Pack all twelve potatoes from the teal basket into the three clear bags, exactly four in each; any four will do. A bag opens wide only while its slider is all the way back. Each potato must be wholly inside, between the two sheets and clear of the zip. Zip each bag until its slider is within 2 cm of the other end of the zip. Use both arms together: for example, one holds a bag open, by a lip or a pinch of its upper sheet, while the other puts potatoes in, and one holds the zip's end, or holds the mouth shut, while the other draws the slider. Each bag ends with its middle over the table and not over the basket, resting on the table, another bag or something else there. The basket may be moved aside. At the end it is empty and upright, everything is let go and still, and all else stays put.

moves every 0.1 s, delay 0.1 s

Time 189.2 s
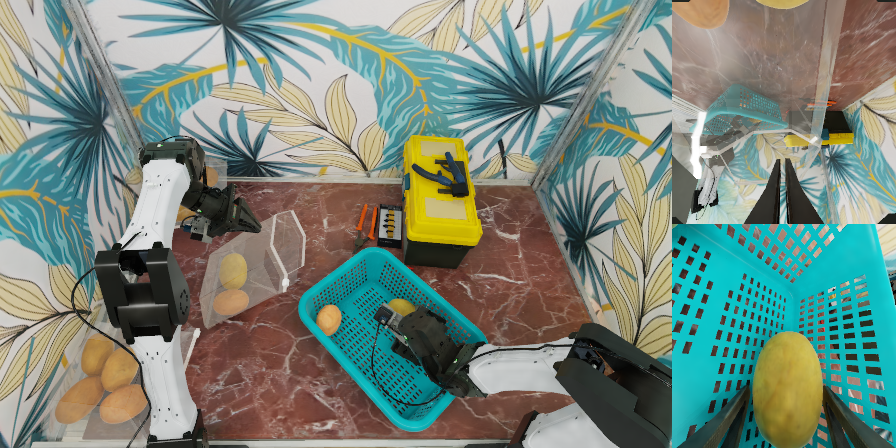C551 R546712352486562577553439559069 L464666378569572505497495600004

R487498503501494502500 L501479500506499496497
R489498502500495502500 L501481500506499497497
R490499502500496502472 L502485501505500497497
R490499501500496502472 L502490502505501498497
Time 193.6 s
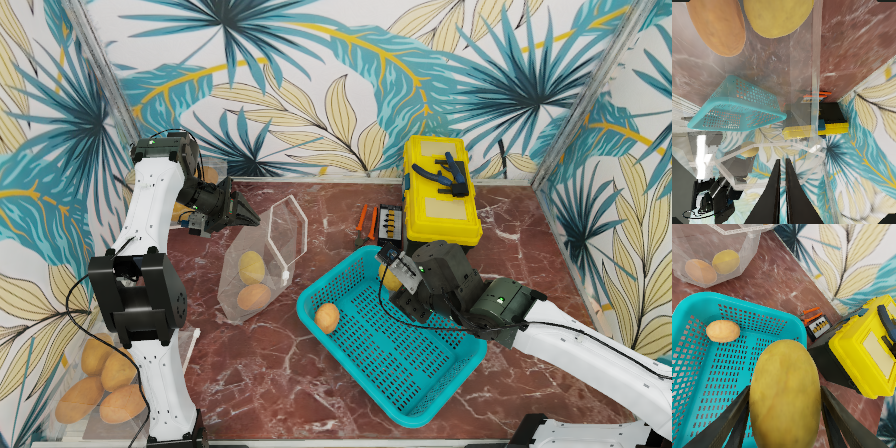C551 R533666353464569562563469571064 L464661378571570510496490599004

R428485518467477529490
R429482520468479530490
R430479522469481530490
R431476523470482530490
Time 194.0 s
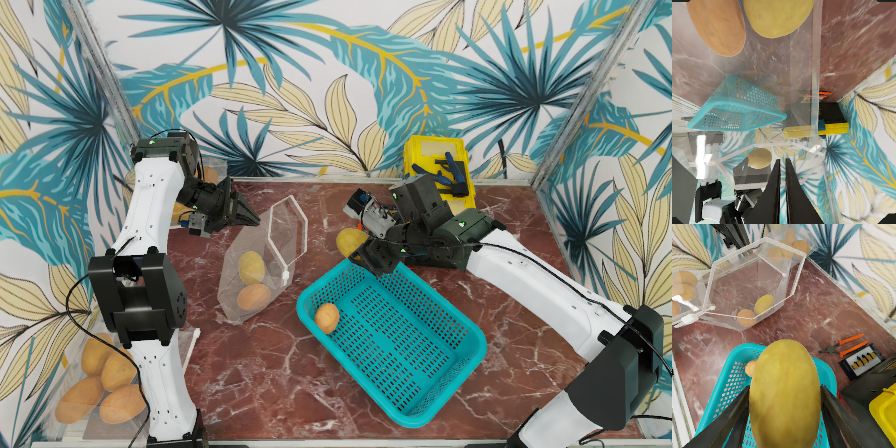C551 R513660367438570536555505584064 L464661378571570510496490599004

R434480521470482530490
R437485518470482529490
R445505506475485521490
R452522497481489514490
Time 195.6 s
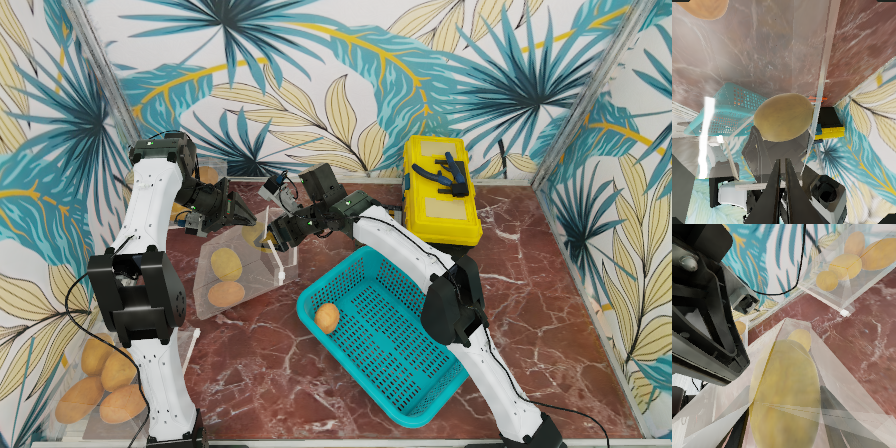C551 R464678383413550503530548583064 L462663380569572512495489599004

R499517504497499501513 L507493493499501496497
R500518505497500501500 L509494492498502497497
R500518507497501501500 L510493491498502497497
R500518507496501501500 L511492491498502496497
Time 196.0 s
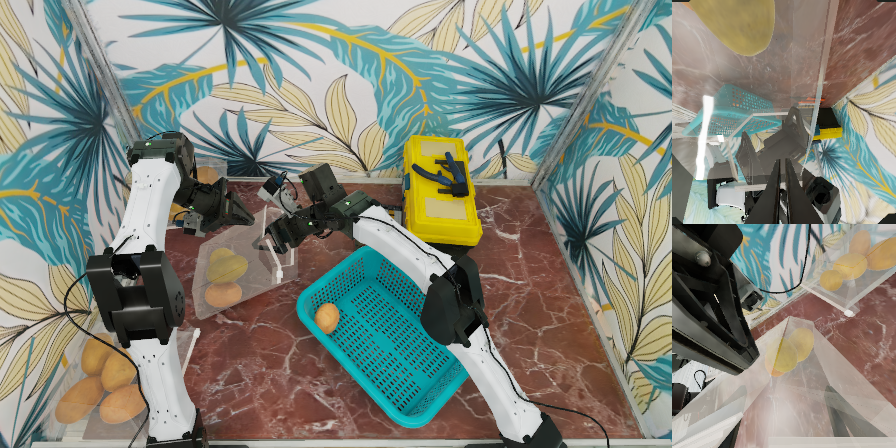C551 R463678382413549501528548583075 L461663381569572513493489599004

R514504504496501501500 L511492491499502496497
R527489501496501501500 L511492491499503496497
R538476496496501500500 L511491492499503496497
R548461498497501501500 L508490494500502497497
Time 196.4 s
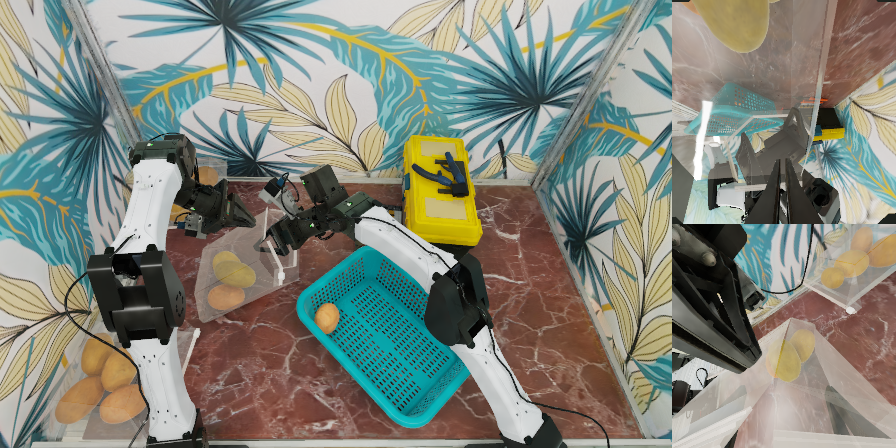C551 R465677381413550500528548583076 L462663379570571510494491599004

R552457497 L503492498
R553462493 L497495500
R549488482508488498507 L494496503503499502497
R544513470516477494507 L493497506504498503497
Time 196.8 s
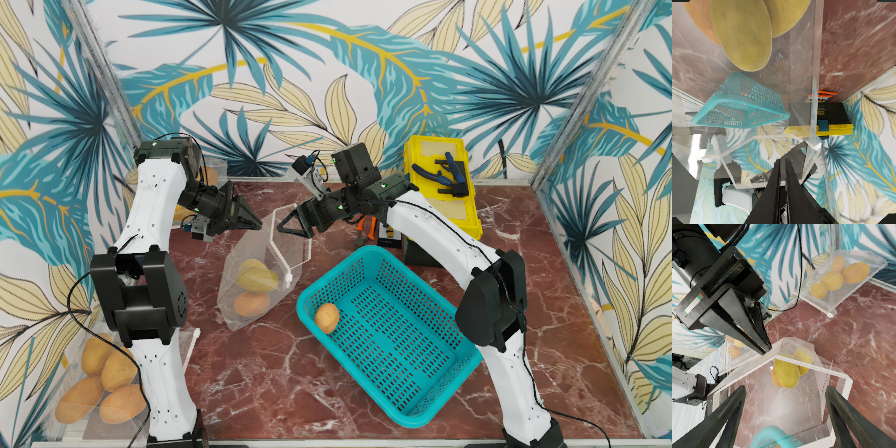C551 R480662382413549507532546583078 L465662377573568506497495600004

R541538460526467490513 L495499508505499503497
R539550453533460489510 L495500508504499503497
R539548452537454492506 L495501507504499503497
R539539455539451495500 L495502505502499502497
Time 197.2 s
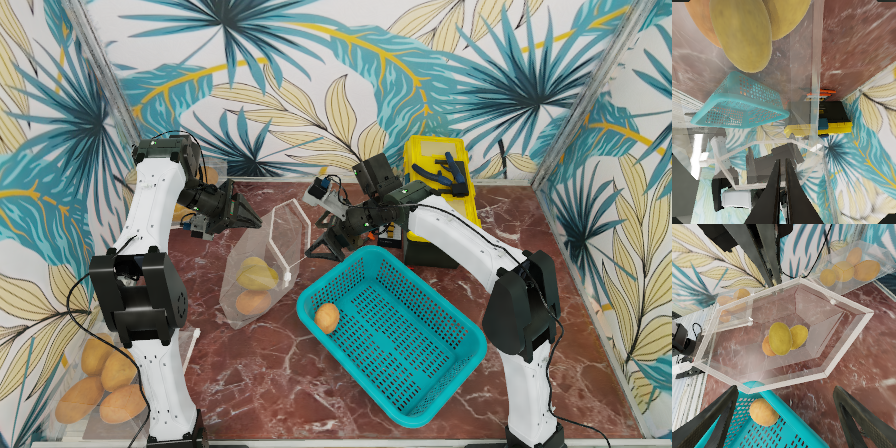C551 R492671373419558499513520597093 L465660377573568508497492600004

R539531457539449498500 L496503503
R542530456538449499500 L497503502
R543530454534450500500 L497503501
R543532452530451501500 L497503501
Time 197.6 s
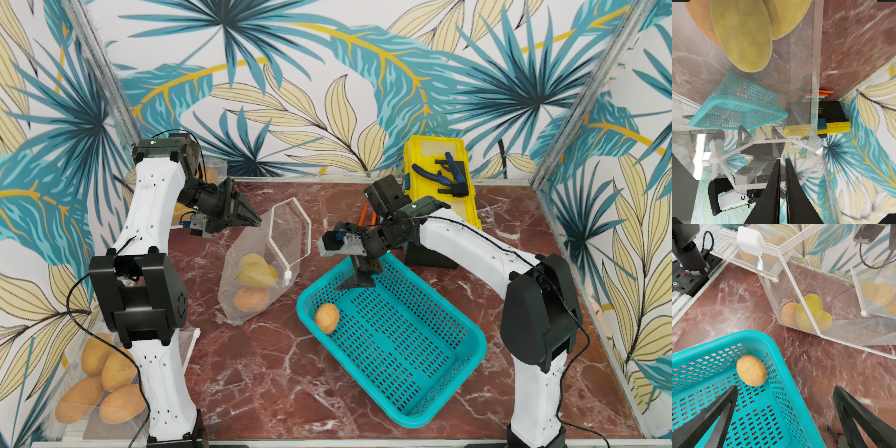C551 R503681362426566488468481593093 L465660378572569509497491600004

R531523464519464502500 L498502501
R520515474509477502500 L498502501
R511507482501487502500 L499502501
R509505484497493501500 L500502500
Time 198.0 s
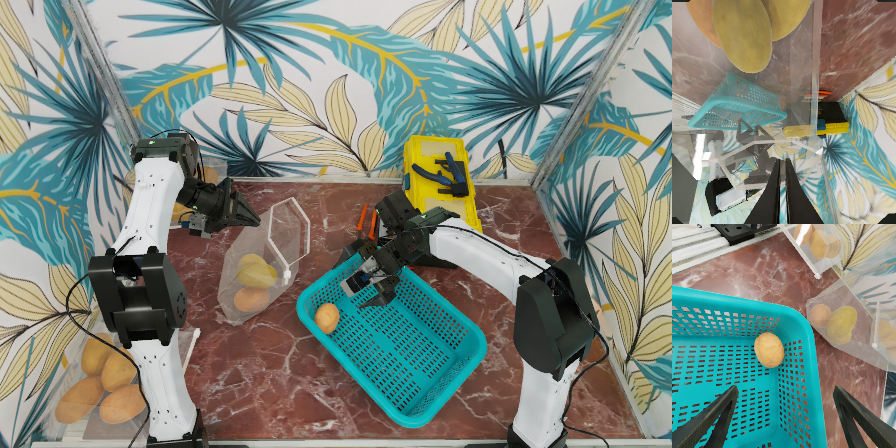C551 R510686355431570482441460570093 L464661378572569509496491600004

R509505484494496501500 L500502500
R509505484493497500500
R507503486493498501500
R503500489494499502500
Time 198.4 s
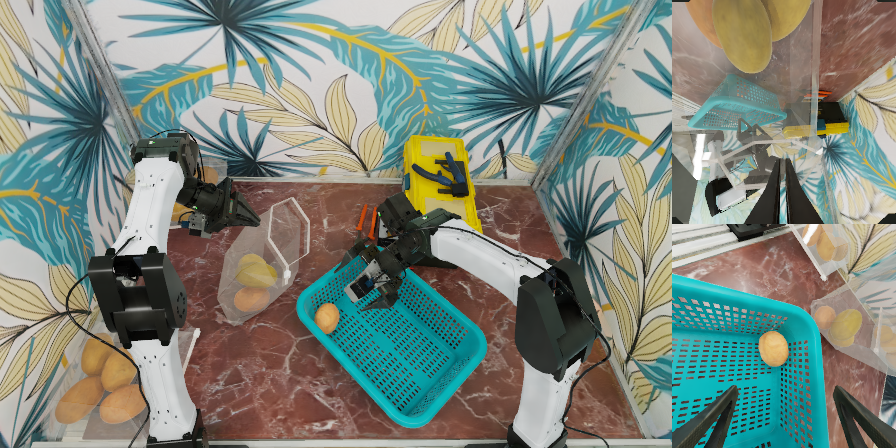C551 R512688353432571480438460567093 L464661378572569509496491600004

R500498492495499502500
R499497496497500502500
R499498498
hold
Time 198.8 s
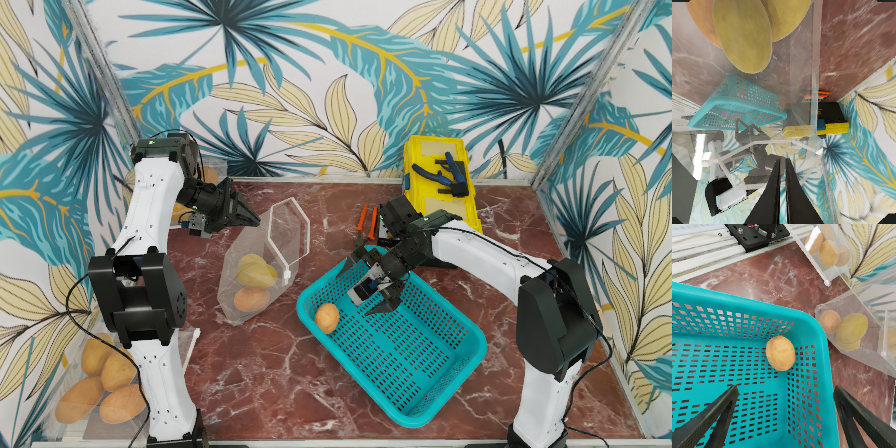C551 R512687351432569476438462568093 L464661378572569509496491600004

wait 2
R500501502
R500501502
hold
R494515500501499500487
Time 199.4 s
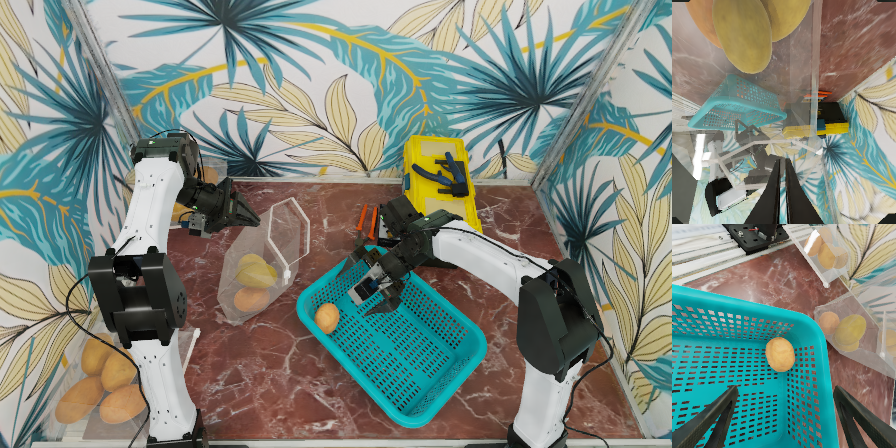C551 R512687351431569476438462569093 L464661378572569509496491600004

R489529498502499501487
R487533498502498501492
R482538499503498502488
R476541500504497503488
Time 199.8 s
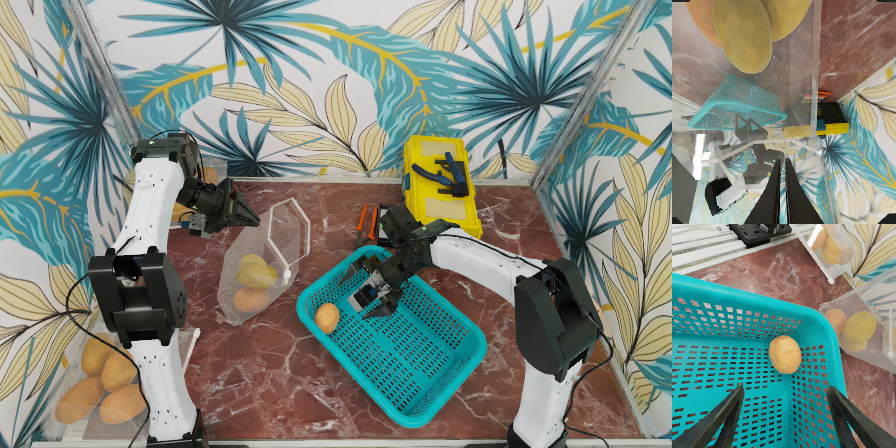C551 R512693350431568477438461568078 L464661378572569509496491600004

R480536500503497502493
R477536499
R473533499
R468535495
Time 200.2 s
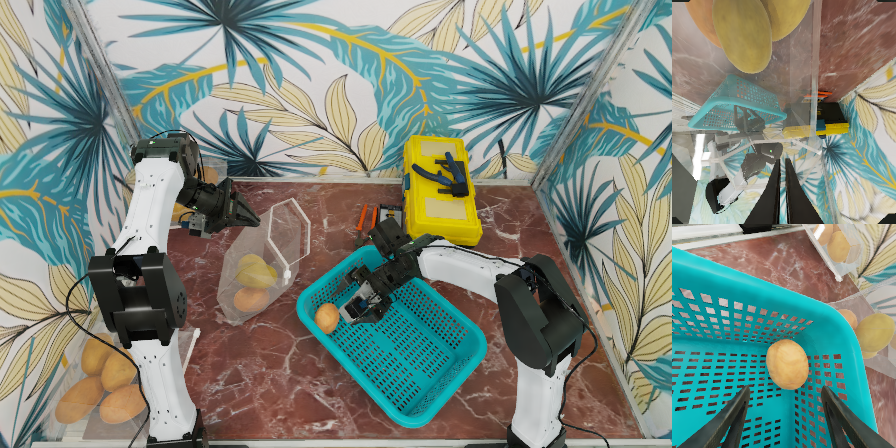C551 R507701349430567477438457566069 L464661378572569509496491600004

R468539493
R478530497
R487521502
R495515504501502498500
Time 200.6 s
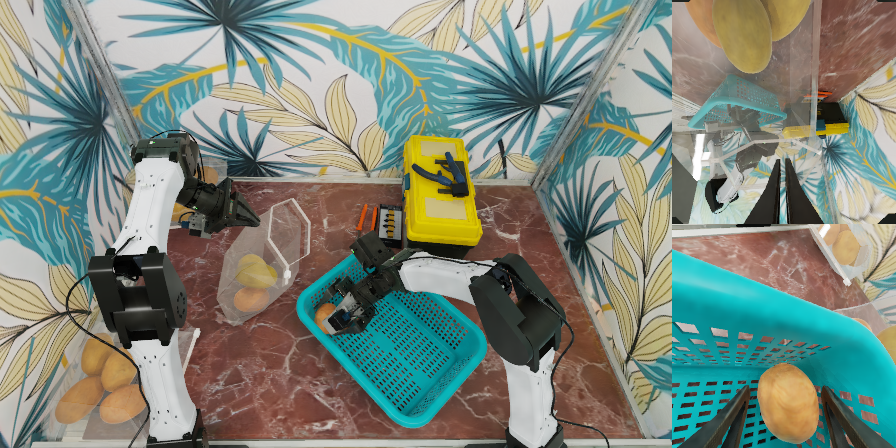C551 R499708346429566475437457565069 L464661378572569509496491600004

R497514504501502497500
R497514503501502497469
R498514502501501497469
R498513501501501497480
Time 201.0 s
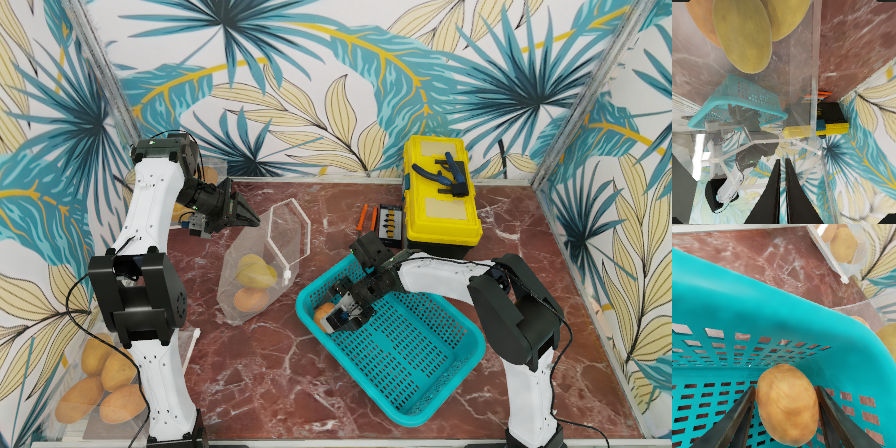C551 R498709347428565476439456566058 L464661378572569509496491600004

R499513500500500497480
R501513499500500497480
R509499500499500496490
R517486502499500495490
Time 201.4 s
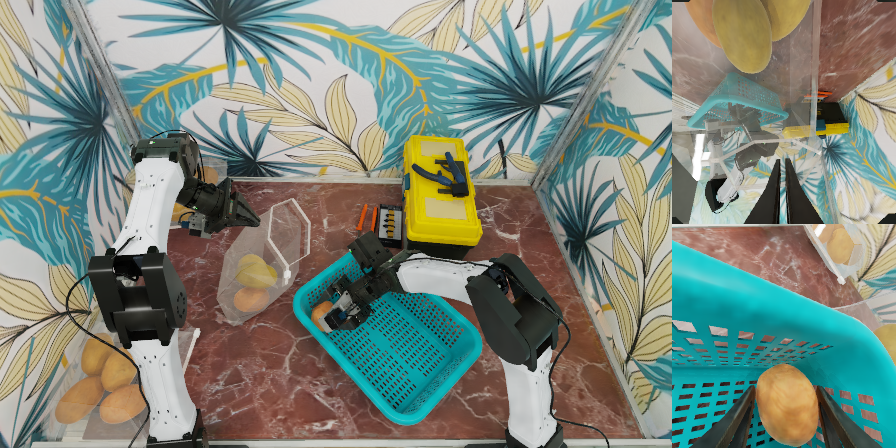C551 R497709348427565477439454565058 L464661378572569509496491600004

R524472504499500495490
R528458504499500496490
R532442507
R530427509503499502490
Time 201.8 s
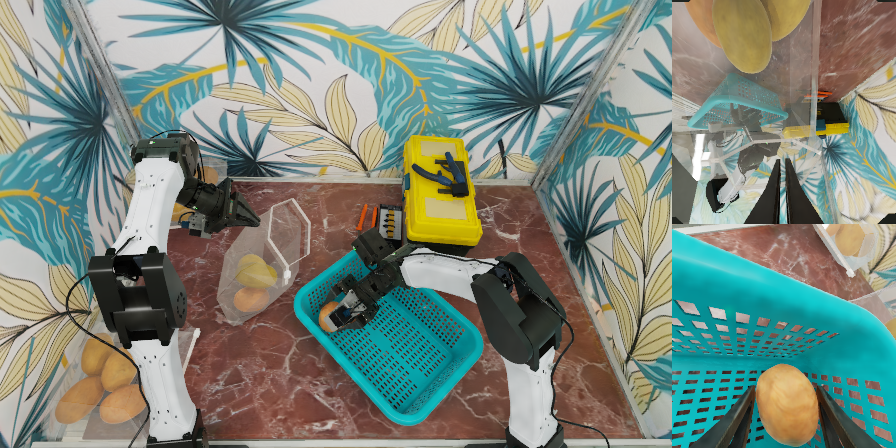C551 R502707348432569475437462567058 L464661378572569509496491600004

R528419509504498504490
R529420505503498505490
R522440498501497504490
R514459492499497504490
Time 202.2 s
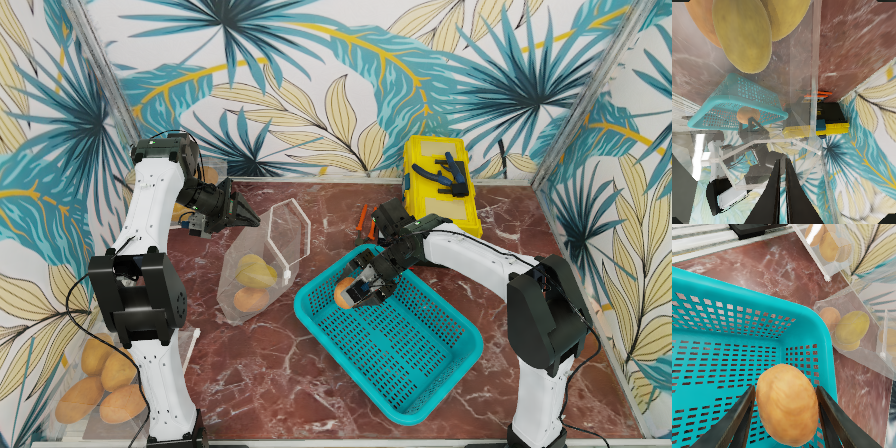C551 R510690354432570479438459567058 L464661378572569509496491600004

R506473489498497504490
R502476490499497505490
R500475493501497506490
R499474495501497506490
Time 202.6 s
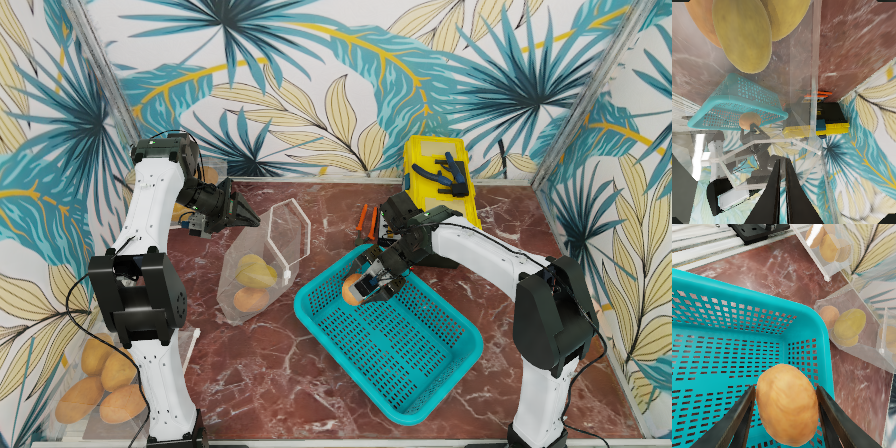C551 R513688353433571477437462567058 L464661378572569509496491600004

R498475497502498506490
R498478498502499506490
R499487498501499504490
R499496499
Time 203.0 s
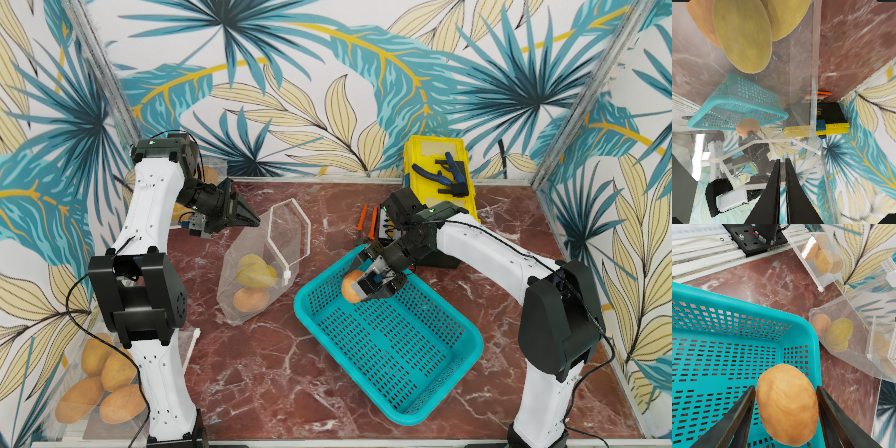C551 R513681352430568477437457565058 L464661378572569509496491600004

R500503501
R500505502
R500505502
R499505502
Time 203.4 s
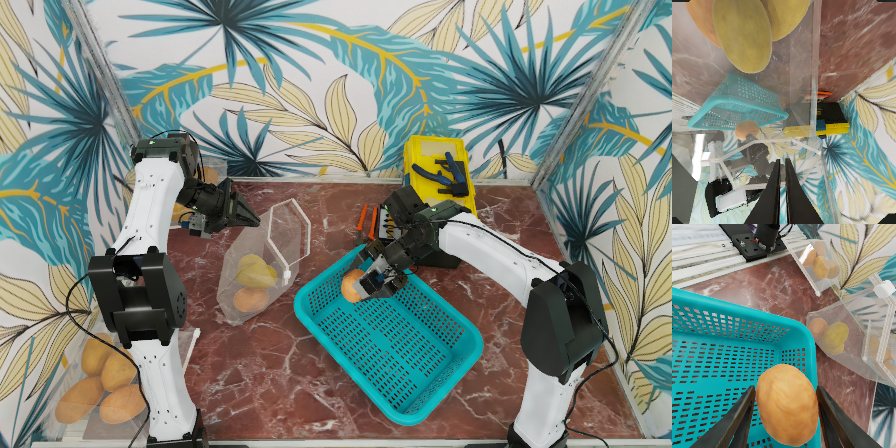C551 R513680351429567476437457565058 L464661378572569509496491600004

R500505502
R500505502
R500505501
R500504501
R500503501
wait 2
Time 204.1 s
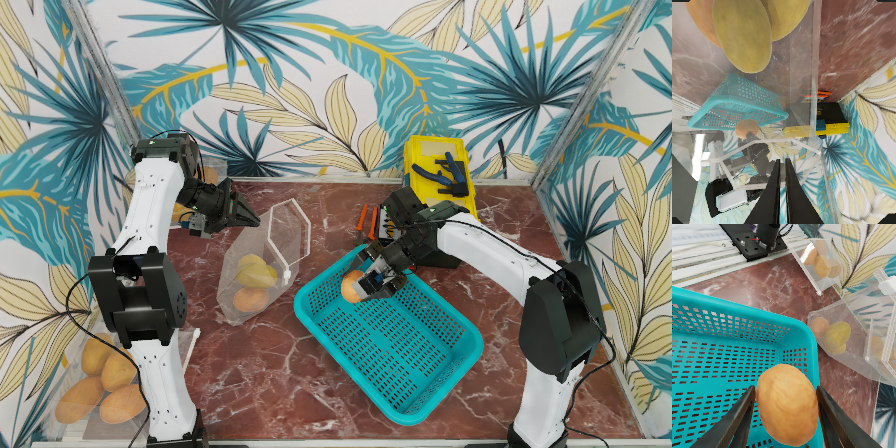C551 R513681351430567476437457565058 L464661378572569509496491600004

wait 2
R489480511502504505490
R478460521503507510490
R467444531503510514490
R461439536502511517490
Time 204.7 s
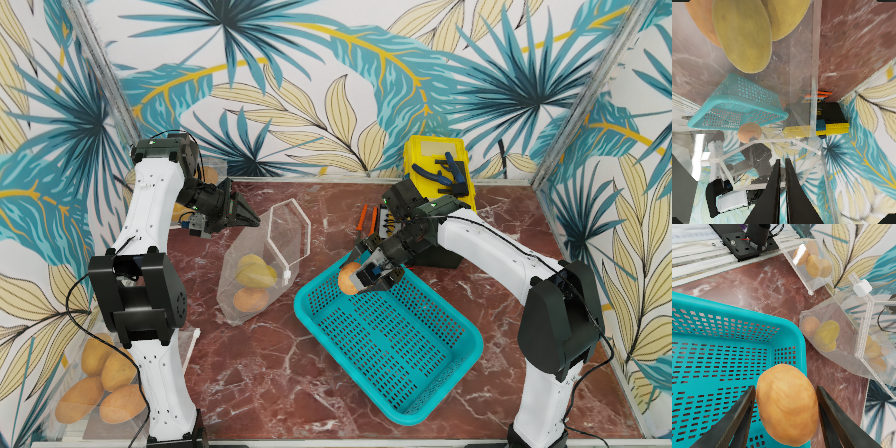C551 R510675356426565481441453566058 L464661378572569509496491600004

R455444538500510517490
R450449538499509516490
R448462535499508515490
R449471531499508514490
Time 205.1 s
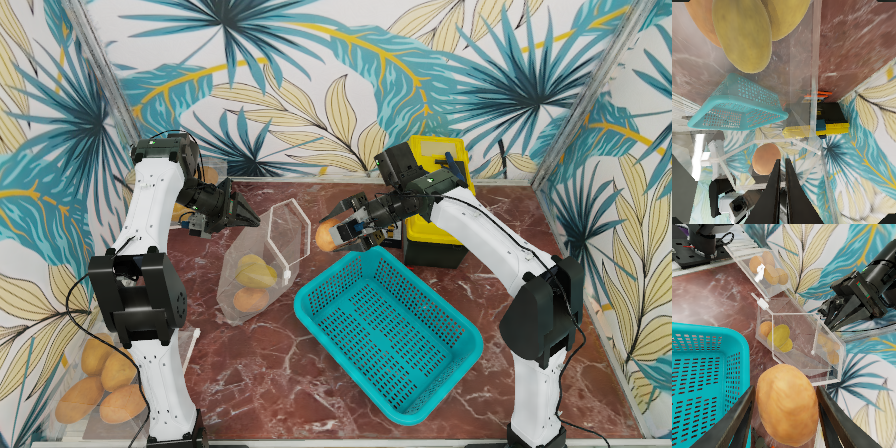C551 R497657370415553492457441569058 L464661378572569509496491600004

R453496519498506510490
R455514513499504507490
R460527509500502504490
R463531511501502503490
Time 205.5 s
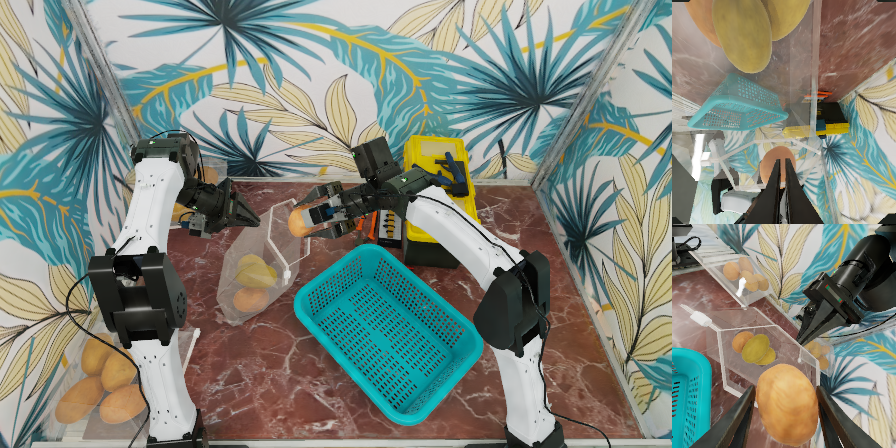C551 R484657375411545494464440572058 L464661378572569509496491600004

R466533514502503502490
R468534515503504501490
R467531516504504501490
R466526517505504502490 L501498500
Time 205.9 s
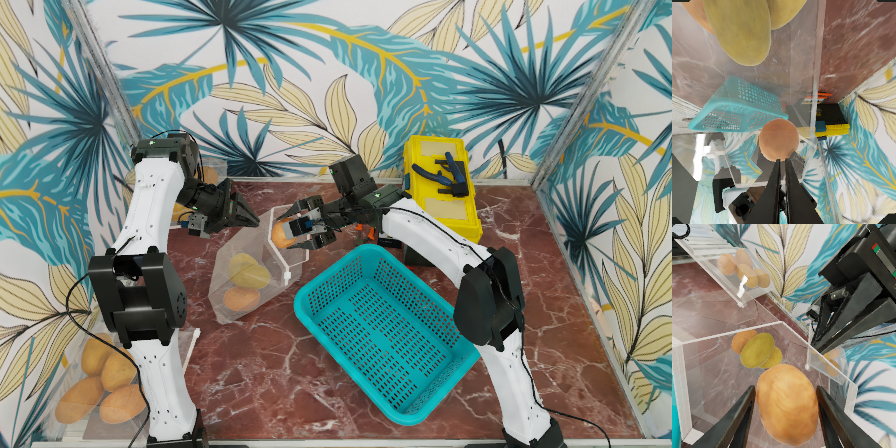C551 R475670377411545492464442573058 L464661378571570509497490599004

R464525517505503502490 L502498500
R465527517504503502490 L502498500
R473519514505504502490 L504497497
R484510512505504501490 L506496494
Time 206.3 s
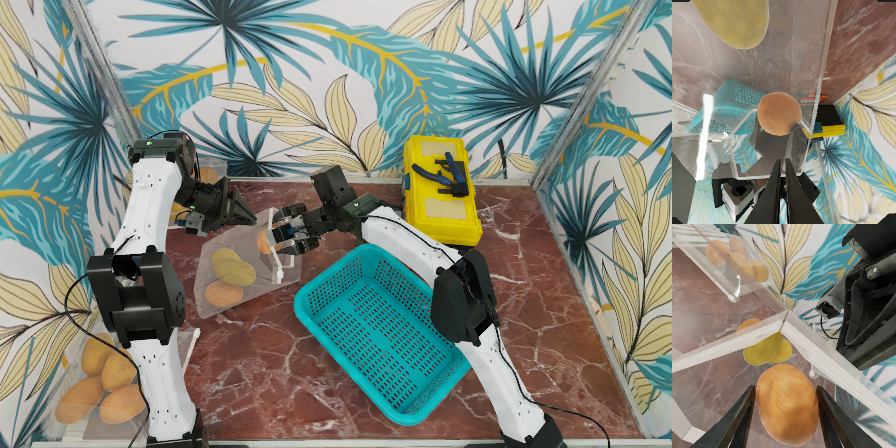C551 R466679380411544491464442573058 L461662380569571512495488599004

R491503509505505501514 L510493492498501496497
R492502509505504501514 L511492492498501496497
R492502509505504501512 L511492492498501496497
R492503509506504501500 L510493493499502496497
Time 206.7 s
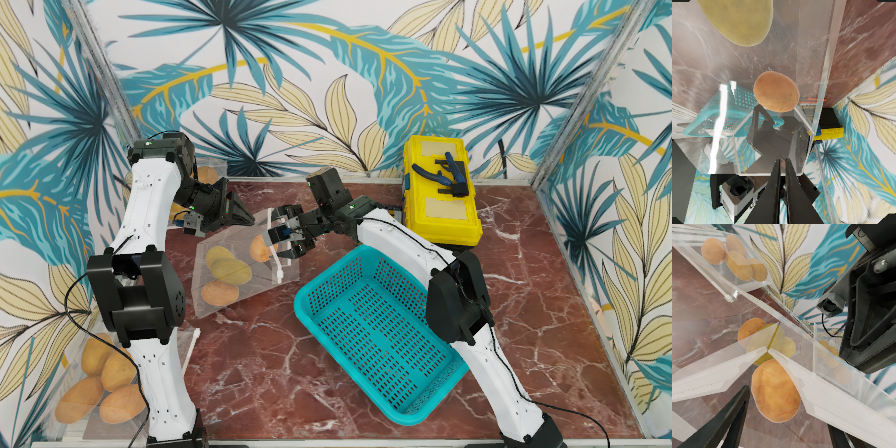C551 R465680380411544491465443574069 L461663380568572512494489599004

R493503509506503501500 L509493493499502496497
R493502507506503501500 L509493493499502496497
R509487503505502501500 L508493494499502496497
R524471499504502501500 L508493494500502496497
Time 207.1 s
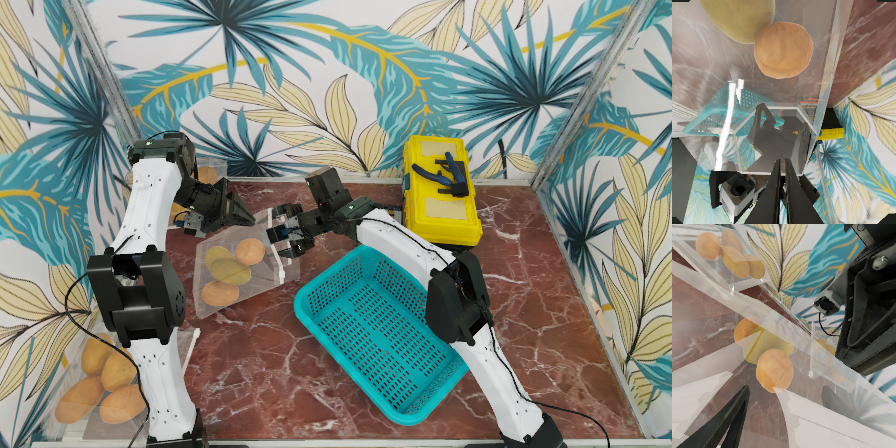C551 R464680381411544494466441573069 L461663380568572511494490599004

R538456494504502501500 L508493494500502496497
R545441491504501502500 L505494496501501497497
R552433490505501502500 L498497500
R555434487504500502500 L491501502502498504497
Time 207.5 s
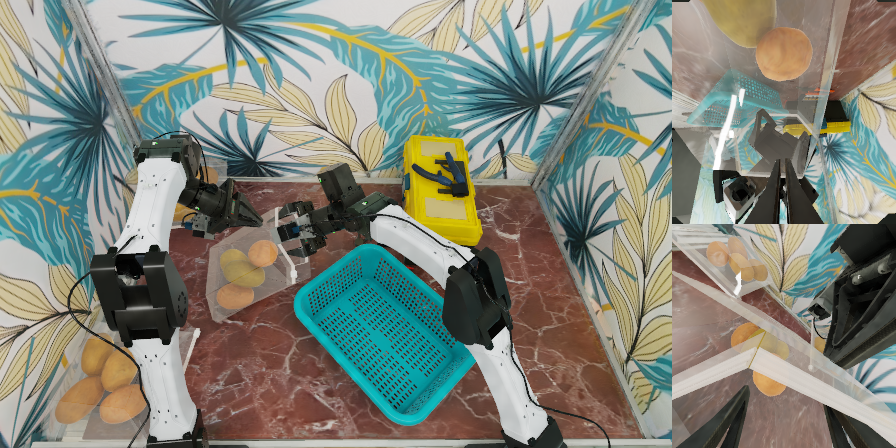C551 R472672379411546495466442574070 L466661378574567507497493600004

R561454476487510493489 L488502504503498506497
R564472465469519484489 L487505508505498507497
R562492452457529478484 L489507511505499507497
R560506445452536474490 L489508511505499506497
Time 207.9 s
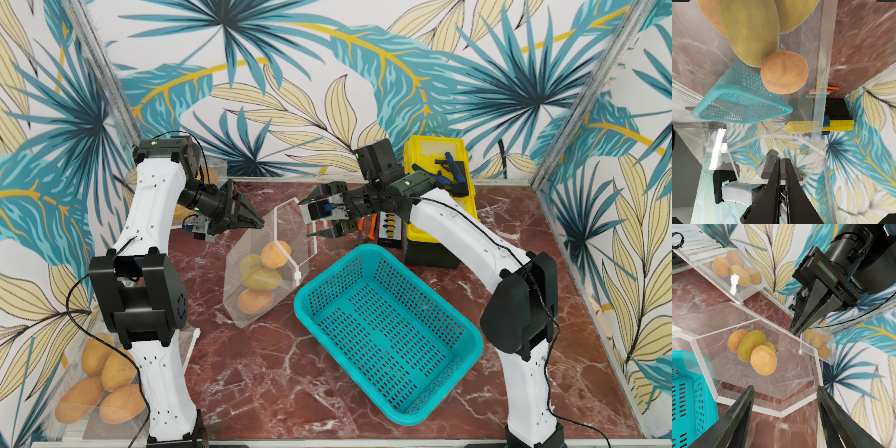C551 R489656376413550502473449581058 L466659376575566506497495600004

R552522434454543473491 L490507510504499506497
R542530427459548472500 L491506509504499505497
R533537421464552472494 L493504507503499503497
R529536424469555472495 L495503506502500502497
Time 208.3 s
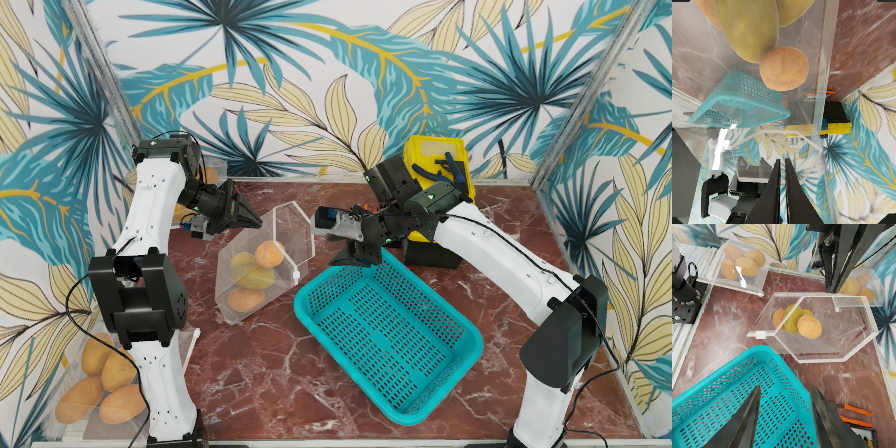C551 R501661357431572506499491600046 L465660377572569508496493600004

R528537434475557474495 L498501503
R527538441481557475500
R523540448488555478500
R520540453495553481500 L501501501
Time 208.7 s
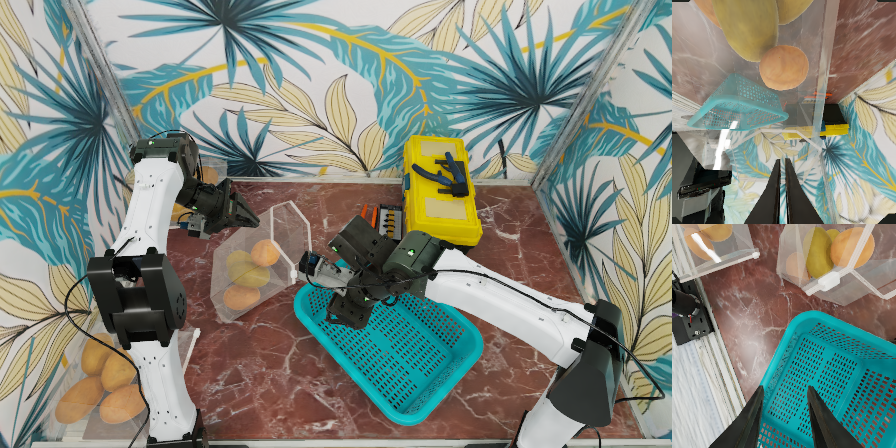C551 R502673333457590512543508590041 L464661378571570509495492600004

R519526473499540487500 L501501501
R519513492501528492500 L502502501
R517505505502518495500 L502502501
R517504506501512495500 L502503501
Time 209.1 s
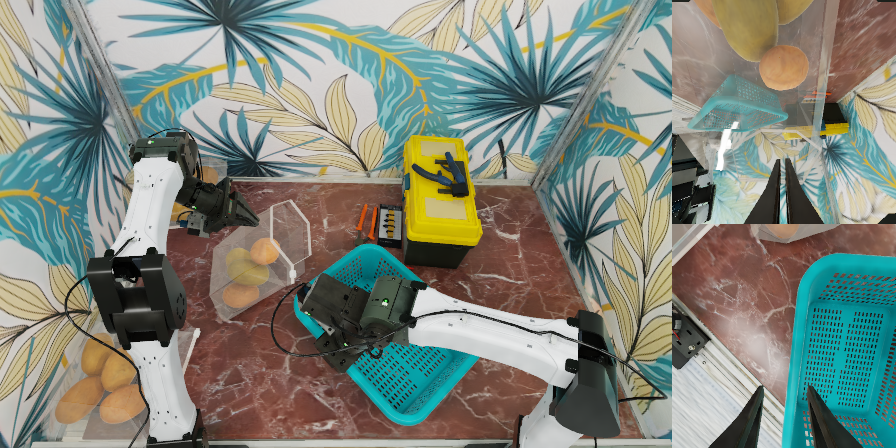C551 R503680322472594520569505572041 L464660378571570510496490599004

R515505504501507495500 L502502501
R514505502500505495500 L502502501
R512504501500503496500 L502502500
R510503500500502497500 L502502500
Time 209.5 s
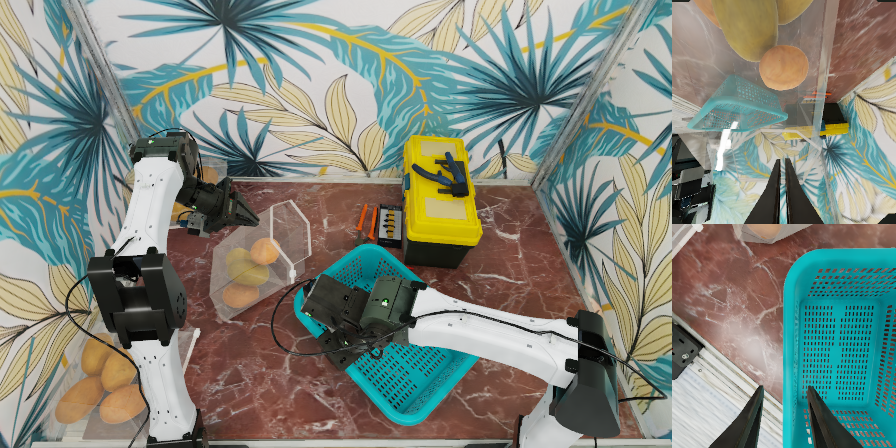C551 R505681323476594523574503567041 L464660378571570510496490599004

R506501500 L501502500
R503499500 L501502499
R500497500 L501502499
R499497500
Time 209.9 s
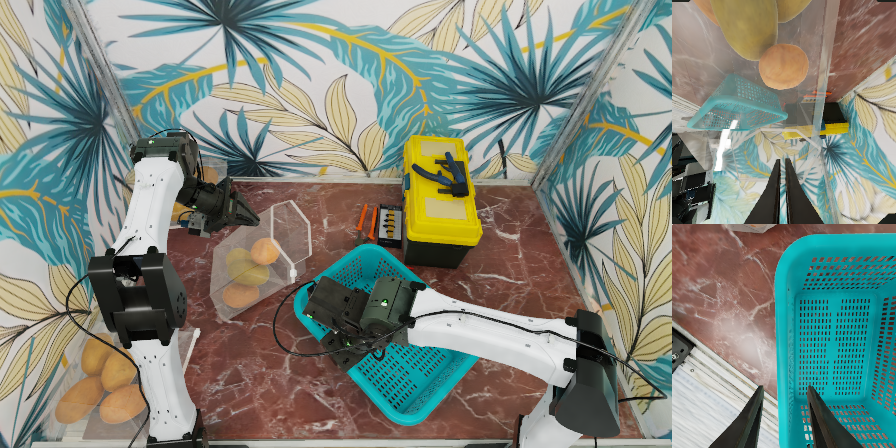C551 R507682323479595523576501565041 L464661378571570509496490599004

R499497500
R499497500
R499497500
R499497500
R499497500
R499498500
hold
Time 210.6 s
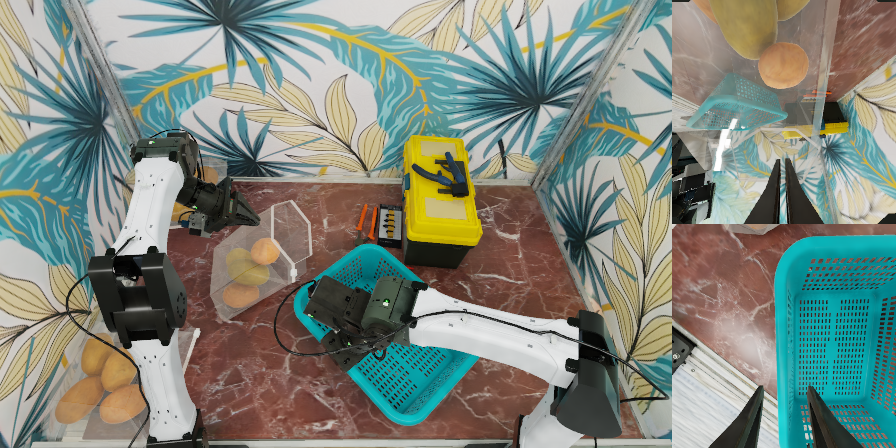C551 R507682323479595524576501565041 L464661378572569510496490599004

hold
hold
R499510499 L484500502504500508497
R499519499 L468499506508501515497
R499527498 L454498509512502521497
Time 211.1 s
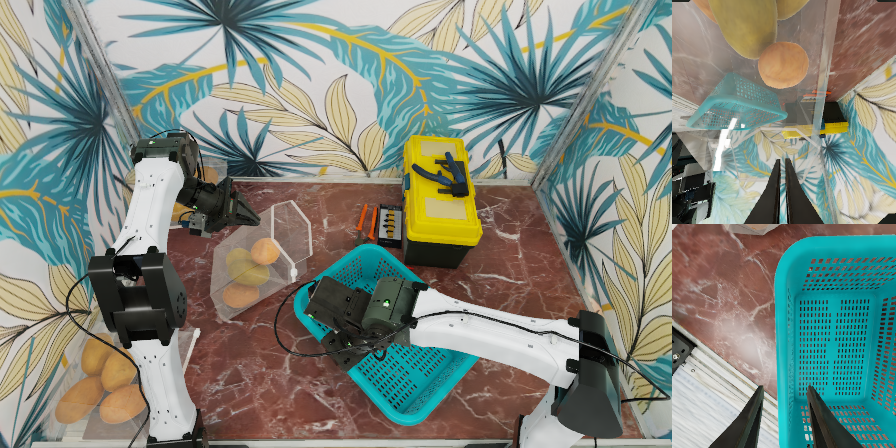C551 R508683323479595523576501565041 L464661378571570510496490599004

R496529499 L443497513516503526497
R493527500 L449503514516506527497
R492527500501500503500 L459508513515508528497
R492519501501500503500 L477521508507512527497
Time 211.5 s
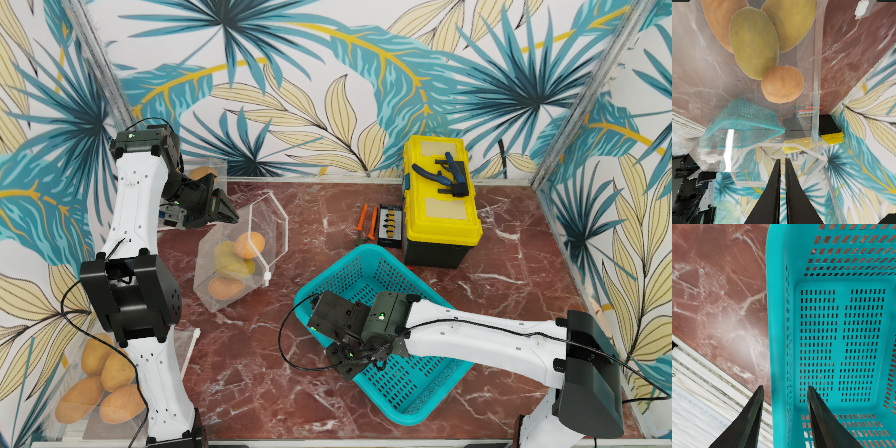C551 R509692322480595523576500565041 L452661379558581514500483598004

R492511501 L489531504501515526497
R492504502500500502468 L499542500496516527497
R494503501500500501468 L504552498491517527497
R496504500500500500483 L501561496490512528497
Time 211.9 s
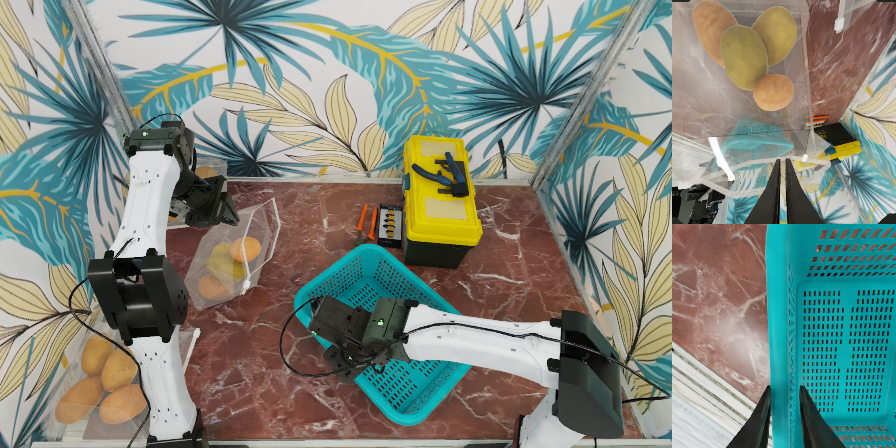C551 R508695323478595524576501565020 L454665380544589512516479596004

R496504499500500500494 L496566493489507529497
R509504498500500500494 L487569494489503531497
R521504497500500500494 L479569497489500534497
R532504494 L477572497490497534497
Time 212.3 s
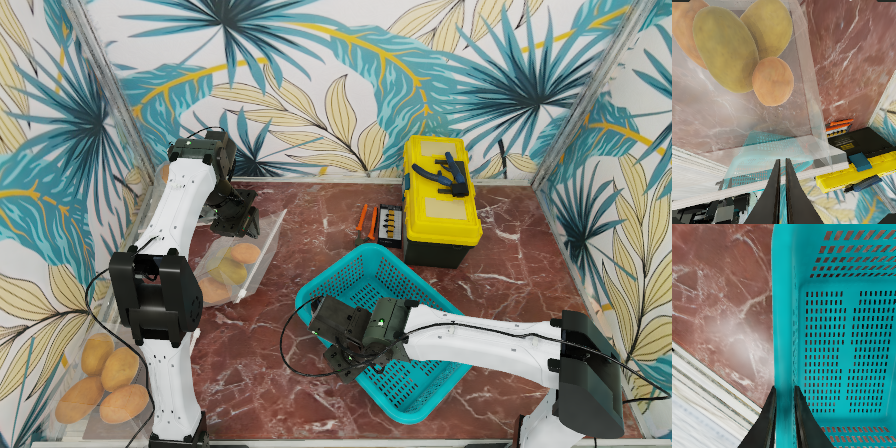C551 R509695323477594524575501566015 L463674378532595507532482593004

R538504492 L472576498491496537497
R540504492497500498490 L465575499494494538497
R540504491497500498490 L462561501498492538497
R529504491497499498490 L469536504505493534497
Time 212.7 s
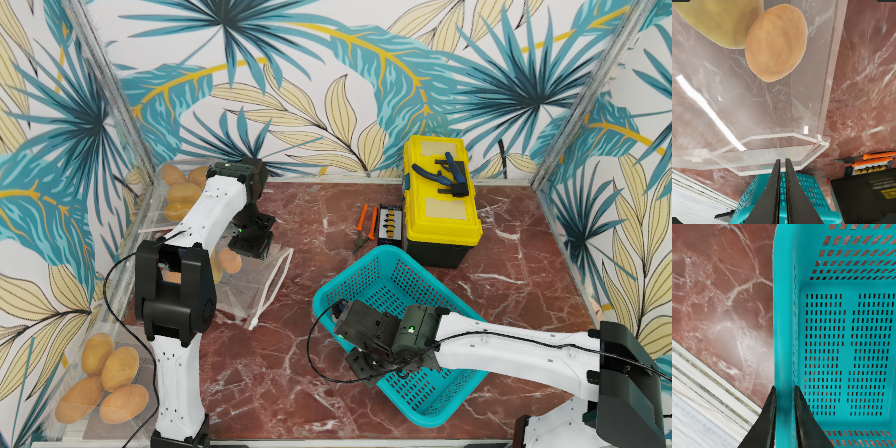C551 R519695321476594526576501565015 L463694376508600500536497593004

R518504492497499498490 L479522505508495530497
R508503494497499498520 L482522504508497529497
R506503494497499498520 L483524504508497527497
R506503494497499498516 L484521503505497521497
